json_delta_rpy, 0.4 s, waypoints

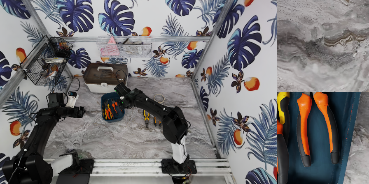R 342 41 148, 34 32 -88, 40 -90 -18, 38. L 295 327 160, 55 -9 -83, -16 -99 0, 83. Camera -119 -64 882, 62 0 -79, 0 -100 0

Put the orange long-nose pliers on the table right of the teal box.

{"right": {"position": {"x": -6.1, "y": 44.0, "z": 6.0}, "rotation": {"roll": 1.3, "pitch": 2.4, "yaw": 5.3}, "grip": 0.40}, "left": {"position": {"x": -0.1, "y": 0.0, "z": -0.1}, "rotation": {"roll": -0.1, "pitch": -0.1, "yaw": 0.0}}}
